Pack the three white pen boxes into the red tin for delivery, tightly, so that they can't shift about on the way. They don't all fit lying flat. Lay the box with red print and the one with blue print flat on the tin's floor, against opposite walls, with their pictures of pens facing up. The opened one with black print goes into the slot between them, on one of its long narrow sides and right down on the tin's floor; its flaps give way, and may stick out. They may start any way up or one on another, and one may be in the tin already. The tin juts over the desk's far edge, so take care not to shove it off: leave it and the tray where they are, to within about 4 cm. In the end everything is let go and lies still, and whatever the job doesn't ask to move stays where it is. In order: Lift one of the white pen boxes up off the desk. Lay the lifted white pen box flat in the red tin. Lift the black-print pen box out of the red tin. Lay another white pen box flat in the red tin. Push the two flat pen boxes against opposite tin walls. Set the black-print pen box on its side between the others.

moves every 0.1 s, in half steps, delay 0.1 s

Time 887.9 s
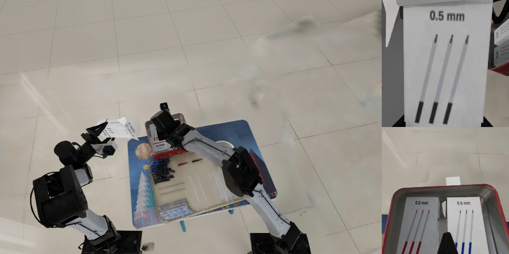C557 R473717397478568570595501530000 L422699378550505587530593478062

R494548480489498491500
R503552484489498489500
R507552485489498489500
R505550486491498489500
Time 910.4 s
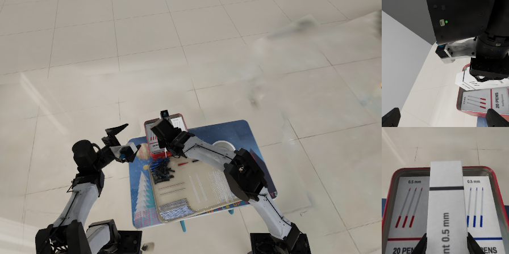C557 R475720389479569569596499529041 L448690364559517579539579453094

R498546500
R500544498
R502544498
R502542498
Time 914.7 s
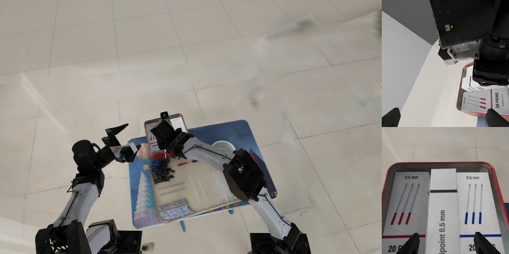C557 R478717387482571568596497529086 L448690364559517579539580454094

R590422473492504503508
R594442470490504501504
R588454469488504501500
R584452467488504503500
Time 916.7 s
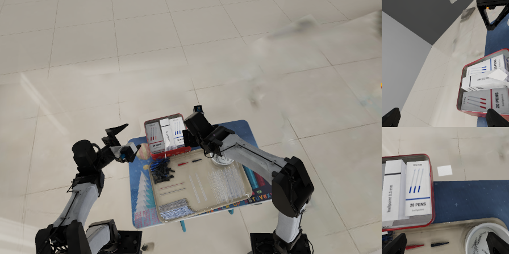C557 R509702378488576564598498522093 L448690364559517579539580454094

R513476487
R513474489
R511474489
R511474489
R511474489
R511474489
R511474489
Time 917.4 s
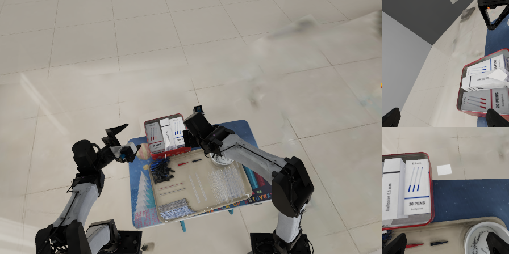C557 R509703378488577563598498522093 L448690364559517579539580454094

R509474491
R505480494
R502490498
hold
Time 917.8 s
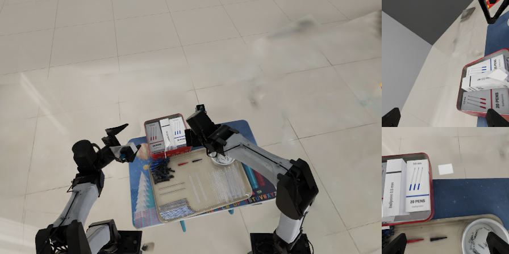C557 R510700377486577562598499522093 L448690364559517579539580454094

hold
hold
hold
hold
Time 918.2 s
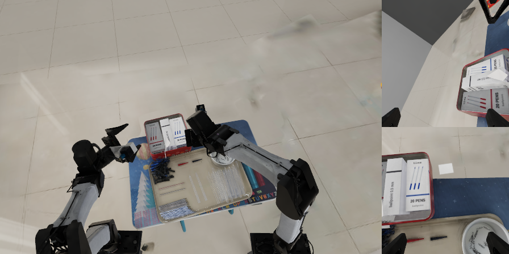C557 R511700377486577562598500522093 L448690364559517579539580454094

hold
R498496500
R498496500
R498496502
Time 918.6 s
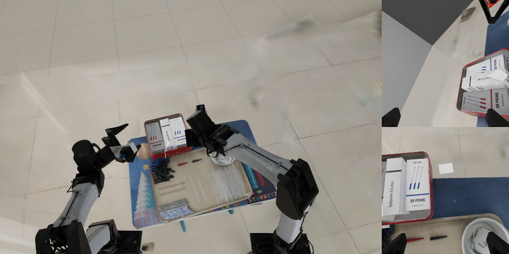C557 R511700377486577562598500522093 L448690364559517579539580454094

R498496502
R498496502
R498496502
R498496502
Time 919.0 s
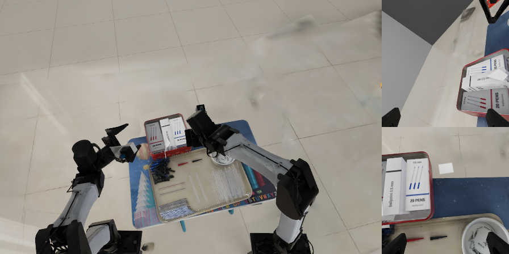C557 R511700377486577562598500522093 L448690364559517579539580454094

done
